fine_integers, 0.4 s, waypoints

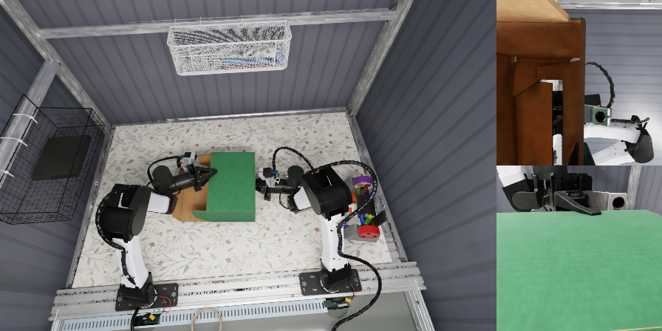R 352 -56 75, 16 99 -4, 99 -16 0, 0. L 390 67 122, 27 -96 -1, 0 -1 100, 3. Camera -87 -37 962, 51 -2 -86, -7 -100 -1
35151,-5648,7511,-13661,-11534,-13044,0,38992,6728,12204,15694,2186,2163,253

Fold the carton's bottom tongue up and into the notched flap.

35921,-7221,7752,-13914,-11357,-13424,0,38277,6419,10732,15880,2572,1620,0
